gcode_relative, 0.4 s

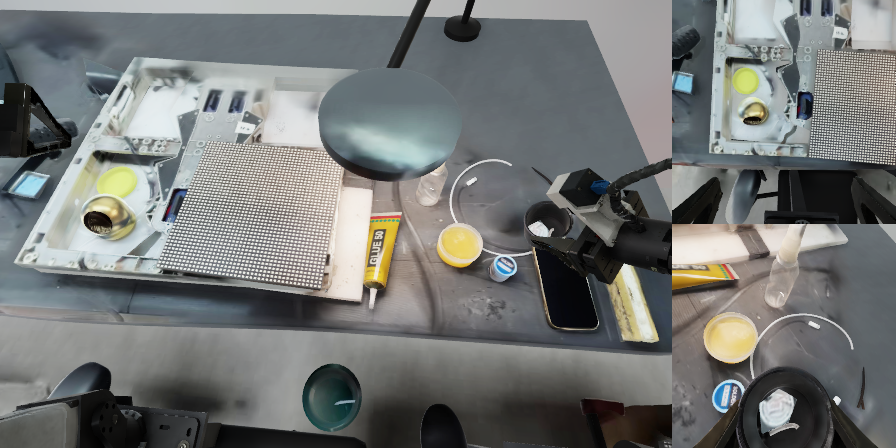R 315 -262 123, 56 51 -65, 80 -53 28, 59. L 271 362 303, 45 2 -89, 3 -100 -1, 93. Camera 49 9 566, 48 6 -87, 8 -100 -3

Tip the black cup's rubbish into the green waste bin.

T1 G91 G1 X-25.7 Y38.6 Z2.5 A-4.6 B-1.5 C1.9 S48.0
